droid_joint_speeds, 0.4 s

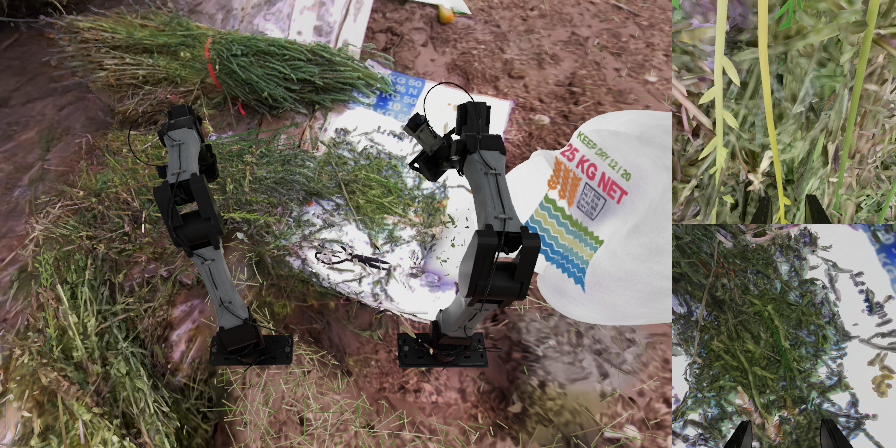R joints -4 93 84 -49 -28 -44, 408 -180 211, 50 43 -75, 72 -69 7, 39. L joints 18 126 112 -63 1 -86, 458 375 86, 21 5 -98, 95 23 22, 20. Camera -190 10 976, 48 1 -88, 0 -100 -2

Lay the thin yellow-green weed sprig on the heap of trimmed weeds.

[0.00, 0.00, 0.00, 0.00, 0.00, 0.00, 0.57, -0.01, 0.03, 0.01, 0.00, -0.01, 0.00, 0.78]
